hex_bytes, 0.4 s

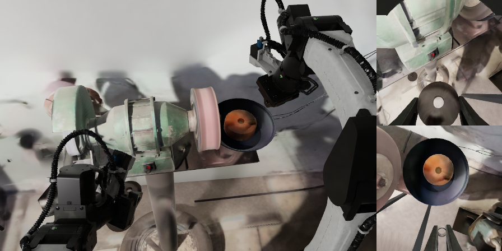R 193 568 509, -12 96 24, 88 -1 47, 10. L -135 660 323, 32 67 67, 91 -2 -41, 53. Camera 765, 0 79 61, 100 0 0

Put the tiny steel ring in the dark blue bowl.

763847A2F8237A979FF3F8B397789B85E8337C2DC5
